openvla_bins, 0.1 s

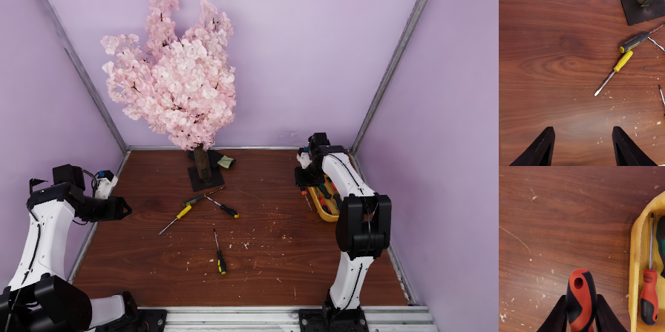R 197 69 917, -20 43 88, 98 1 21, 24. L -415 146 765, 17 28 95, 98 -11 -14, 55. Camera 860, 0 -66 -75

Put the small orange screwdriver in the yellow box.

144 129 136 126 129 129 0 128 128 128 128 128 128 162
